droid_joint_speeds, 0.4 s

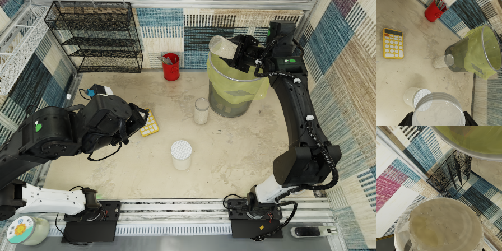R joints 3 90 99 -34 -40 114, 436 -181 393, 67 67 -33, -64 29 -71, 52. L joints -67 69 93 -72 -30 -83, 187 89 359, 68 -34 -65, 21 -76 62, 55. Camera -129 -45 842, 52 -1 -85, -1 -100 1

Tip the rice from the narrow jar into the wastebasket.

[-0.19, 0.16, 0.05, 0.22, 0.02, 0.00, 0.88, 0.00, 0.00, 0.00, 0.00, -0.01, 0.00, 0.85]
